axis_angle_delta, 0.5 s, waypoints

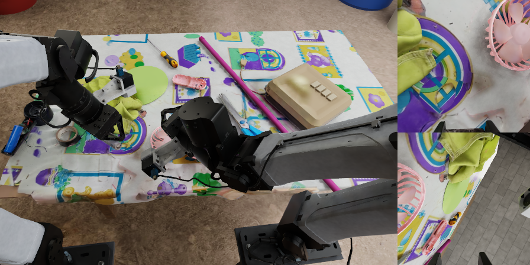R 269 -3 106, 80 42 -42, 20 48 85, 35. L 262 125 70, 5 -34 -94, -68 -70 22, 37. Camera -84 0 556, 56 -11 -82, -12 -99 6

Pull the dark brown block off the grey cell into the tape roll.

right position: 0.0 0.0 0.0; rotation: 0.55 0.69 -0.47 0.1; gripper: 3.4
left position: 3.7 -2.1 2.2; rotation: -0.08 0.57 0.82 39.3; gripper: 0.0
